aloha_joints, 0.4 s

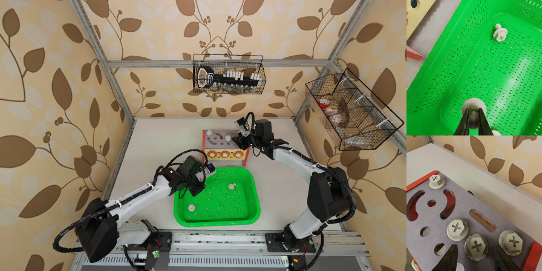R joints 19 96 69 -9 -17 -13, 444 -104 182, 64 53 -56, 64 -77 1, 43. L joints -43 73 49 -35 7 14, 217 75 114, 28 -43 -86, -85 -53 -1, 11. Camera -112 57 875, 63 2 -77, 1 -100 -1
[-0.750, 1.275, 0.853, -0.608, 0.130, 0.238, 0.12, 0.325, 1.676, 1.211, -0.156, -0.297, -0.229, 0.45]

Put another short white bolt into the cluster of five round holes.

[-0.604, 1.191, 1.046, -0.901, 0.157, 0.276, 0.00, 0.401, 1.633, 1.374, -0.519, -0.166, -0.511, 0.46]
